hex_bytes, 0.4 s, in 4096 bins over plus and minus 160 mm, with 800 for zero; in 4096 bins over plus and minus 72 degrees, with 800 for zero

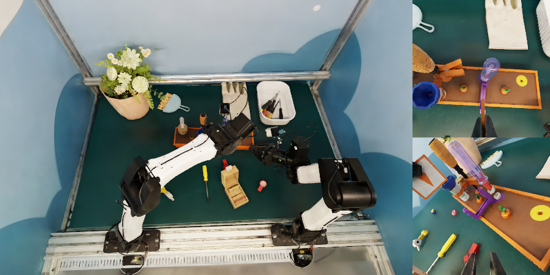R 197 834 421, -84 27 47, 54 57 62, 16. L 73 746 447, 3 74 68, 100 -5 1, 2. Camera 935, 1 87 49, 100 -1 0

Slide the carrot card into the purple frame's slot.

80E7F78018068027FCD2C7128709807FE83382BFFF
